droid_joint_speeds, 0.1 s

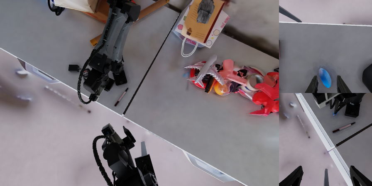R joints 105 56 46 -40 0 0, -72 -38 179, -17 62 -77, 97 26 0, 81. L joints -134 42 21 -54 0 -1, -95 210 39, -18 -19 -96, -73 68 0, 33. Camera 47 3 812, 5 16 -99, 96 -28 0

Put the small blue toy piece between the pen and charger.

[0.00, 0.00, 0.00, 0.00, 0.00, 0.00, 0.12, -0.03, -0.14, 0.32, -0.50, 0.00, -0.03, 0.51]
